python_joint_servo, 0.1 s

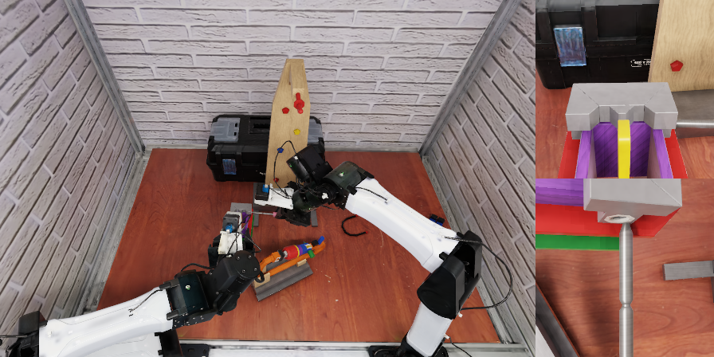R joints 43 104 102 -59 -15 -43, 304 27 219, 17 51 -84, 99 -7 15, 11. L joints -64 54 39 -18 -56 -27, 238 132 236, 95 -7 -31, -8 -100 0, 42. Camera -116 65 887, 63 -1 -78, 1 -100 1
right.servo_j([0.742, 1.807, 1.779, -1.032, -0.260, -0.744])
right.gripper.move(0.011)
left.servo_j([-1.117, 0.935, 0.681, -0.307, -0.973, -0.475])
left.gripper.move(0.042)

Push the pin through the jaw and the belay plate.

right.servo_j([0.738, 1.795, 1.773, -1.048, -0.256, -0.752])
right.gripper.move(0.000)
left.servo_j([-1.115, 0.928, 0.677, -0.316, -0.965, -0.466])
left.gripper.move(0.000)
